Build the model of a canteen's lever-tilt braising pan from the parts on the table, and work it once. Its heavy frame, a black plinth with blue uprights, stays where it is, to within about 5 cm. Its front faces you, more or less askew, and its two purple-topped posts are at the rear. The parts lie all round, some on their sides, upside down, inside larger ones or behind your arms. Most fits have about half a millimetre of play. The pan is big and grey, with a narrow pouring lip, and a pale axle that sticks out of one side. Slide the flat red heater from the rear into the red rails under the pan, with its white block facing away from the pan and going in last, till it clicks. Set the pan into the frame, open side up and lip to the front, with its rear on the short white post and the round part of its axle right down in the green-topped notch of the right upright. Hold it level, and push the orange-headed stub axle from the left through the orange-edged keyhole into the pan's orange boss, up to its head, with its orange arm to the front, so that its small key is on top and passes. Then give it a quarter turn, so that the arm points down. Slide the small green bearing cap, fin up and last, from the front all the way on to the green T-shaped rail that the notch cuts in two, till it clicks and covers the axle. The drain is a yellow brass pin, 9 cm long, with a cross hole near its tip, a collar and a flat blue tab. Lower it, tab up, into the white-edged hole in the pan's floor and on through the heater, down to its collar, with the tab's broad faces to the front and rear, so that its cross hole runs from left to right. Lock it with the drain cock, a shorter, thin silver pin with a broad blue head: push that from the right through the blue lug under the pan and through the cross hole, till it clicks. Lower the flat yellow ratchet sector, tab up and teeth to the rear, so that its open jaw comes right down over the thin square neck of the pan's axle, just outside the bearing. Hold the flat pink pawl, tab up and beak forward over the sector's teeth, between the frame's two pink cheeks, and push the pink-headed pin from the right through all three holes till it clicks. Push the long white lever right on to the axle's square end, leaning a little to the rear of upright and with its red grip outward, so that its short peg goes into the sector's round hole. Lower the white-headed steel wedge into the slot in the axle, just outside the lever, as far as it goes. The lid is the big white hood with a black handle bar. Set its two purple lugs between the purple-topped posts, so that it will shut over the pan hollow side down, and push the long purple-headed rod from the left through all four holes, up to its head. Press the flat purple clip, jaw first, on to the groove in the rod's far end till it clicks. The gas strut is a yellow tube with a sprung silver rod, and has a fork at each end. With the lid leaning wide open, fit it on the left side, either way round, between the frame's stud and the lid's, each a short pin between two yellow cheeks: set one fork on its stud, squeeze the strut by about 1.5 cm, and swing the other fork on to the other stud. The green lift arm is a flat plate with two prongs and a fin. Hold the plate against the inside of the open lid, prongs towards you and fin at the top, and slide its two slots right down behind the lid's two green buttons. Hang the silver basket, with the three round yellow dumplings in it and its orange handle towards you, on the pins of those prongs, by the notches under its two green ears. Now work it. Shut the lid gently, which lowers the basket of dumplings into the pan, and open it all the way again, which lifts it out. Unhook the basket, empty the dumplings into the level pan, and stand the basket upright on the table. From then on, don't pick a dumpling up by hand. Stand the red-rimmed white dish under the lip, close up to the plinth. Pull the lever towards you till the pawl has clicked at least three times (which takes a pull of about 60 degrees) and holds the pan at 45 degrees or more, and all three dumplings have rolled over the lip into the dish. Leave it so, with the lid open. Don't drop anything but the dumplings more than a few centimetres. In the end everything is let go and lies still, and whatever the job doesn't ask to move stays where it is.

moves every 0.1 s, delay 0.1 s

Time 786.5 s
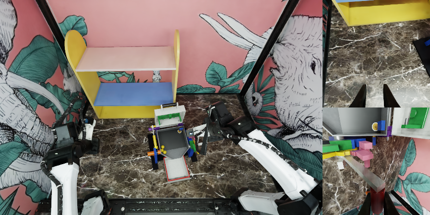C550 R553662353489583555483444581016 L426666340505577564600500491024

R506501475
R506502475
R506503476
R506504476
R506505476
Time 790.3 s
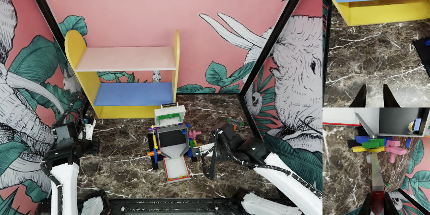C550 R557666335489583554484444582016 L426666340505577564600500491024

R498494511
R498495509
R498496507
R498496506
R498497506
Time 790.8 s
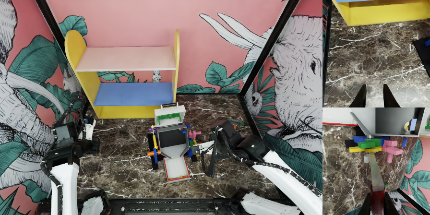C550 R556665336489583555484444581016 L426666340505577564600500491024

R498497506
R499497505
R499498503
R499499502
hold
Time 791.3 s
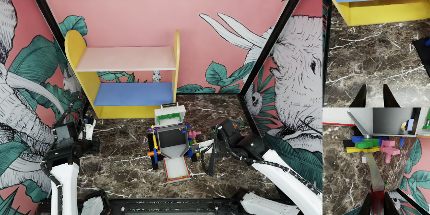C550 R556665337489583555483444581016 L426666340505577564600500491024

hold
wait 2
R500500501500500500516
R501500501500500500516
R501500501500500500514
R501497501
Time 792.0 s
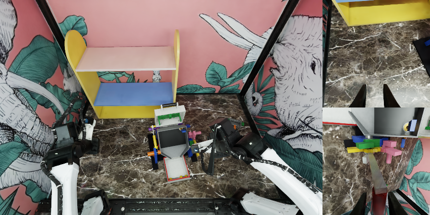C550 R556666338489584554482445582031 L426666340505577564600500491024

R502494498
R503492496
R503490495
R502487495502502502500
R502484494503502502500
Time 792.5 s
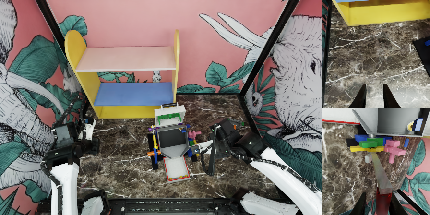C550 R557666337490585552481447583031 L426666340505577564600500491024

R504482492502502502500
R504478492503505504500
R505474492503508506500
R509477496502514511500
R513481500501520515500
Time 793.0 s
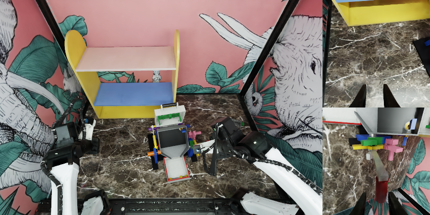C550 R557662335490585551483448584031 L426666340505577564600500491024

R518487504500524517500
R518487506500526518500
R517487507501525519500
R516487507502525519500
R516486507502525519500
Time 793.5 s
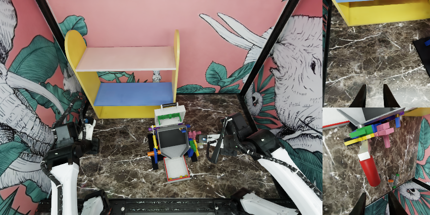C550 R565661337492586550515451586031 L426666340505577564600500491024

R515486508503525519500
R515486508504525519500
R515486509505525518500
R515486509506525518500
R516487509506525518500
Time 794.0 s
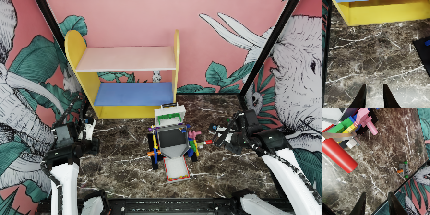C550 R574660339493586550552461576031 L426666340505577564600500491024

R516489509507524518500
R517492509507524518500
R517496508507524518500
R517499508507524518500
R517500507508524517500
